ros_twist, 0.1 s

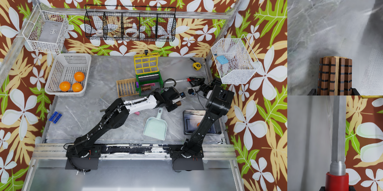R 488 -385 69, 72 66 -20, 23 5 97, 24. L 299 -254 42, 26 -56 -79, -94 -35 -6, 36. Camera -161 -26 981, 49 -2 -87, 0 -100 2

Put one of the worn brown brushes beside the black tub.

right_twist: {linear: {x: 0.000, y: 0.000, z: 0.000}, angular: {x: 0.00, y: 0.00, z: 0.00}}
right_gripper: {position: 0.018}
left_twist: {linear: {x: -0.005, y: 0.001, z: -0.005}, angular: {x: 0.00, y: 0.00, z: 0.00}}
left_gripper: {position: 0.031}
